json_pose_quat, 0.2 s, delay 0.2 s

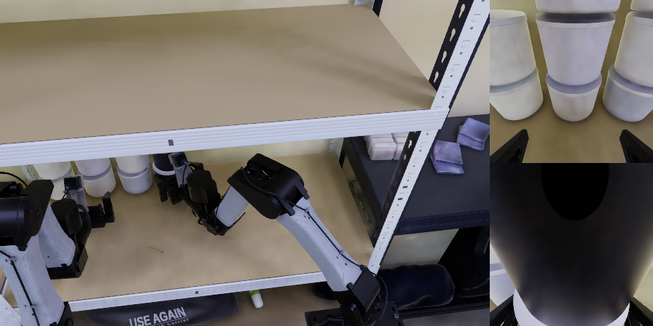R 473 84 55, 87 49 -8, 49 -87 -1, 95. L 389 298 70, 97 -1 -24, -1 -100 0, 94. Camera -346 -19 880, 71 -9 -70, -13 -99 0
{"right": {"position": [0.473, 0.084, 0.055], "rotation": [0.173, -0.712, -0.183, -0.655], "gripper": 0.095}, "left": {"position": [0.389, 0.298, 0.070], "rotation": [0.001, 0.787, -0.005, 0.617], "gripper": 0.094}}

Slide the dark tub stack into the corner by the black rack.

{"right": {"position": [0.474, 0.084, 0.043], "rotation": [0.168, -0.725, -0.195, -0.639]}, "left": {"gripper": 0.095}}
